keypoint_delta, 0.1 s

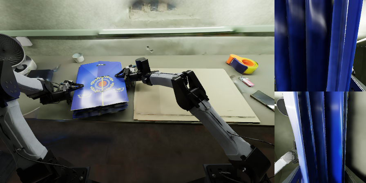R -144 510 556, -96 25 9, 25 97 0, 61. L -338 497 451, 87 22 44, 19 -98 11, 84. Camera 554, -3 75 66, 100 5 0

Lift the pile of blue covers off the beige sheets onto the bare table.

R495506497501510500504500510 L494492506503534503478526494
